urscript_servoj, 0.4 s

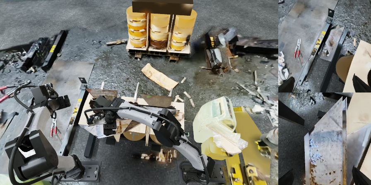R joints 61 139 122 -55 -13 -38, 227 187 57, -6 39 -92, 98 20 2, 91. L joints 25 81 52 -23 6 5, 343 456 128, 60 18 -78, 31 -95 2, 91. Camera -100 -19 889, 56 3 -83, 1 -100 -3
servoj([1.0657, 2.4235, 2.1255, -0.9572, -0.2316, -0.6627]) # right
rq_move(2) # right
servoj([0.4415, 1.4200, 0.9098, -0.4013, 0.1050, 0.0904]) # left
rq_move(1) # left

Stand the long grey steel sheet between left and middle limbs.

servoj([1.0806, 2.4657, 2.1720, -0.9664, -0.2281, -0.6522]) # right
rq_move(0) # right
servoj([0.4572, 1.4216, 0.9306, -0.4035, 0.1025, 0.1135]) # left
rq_move(0) # left
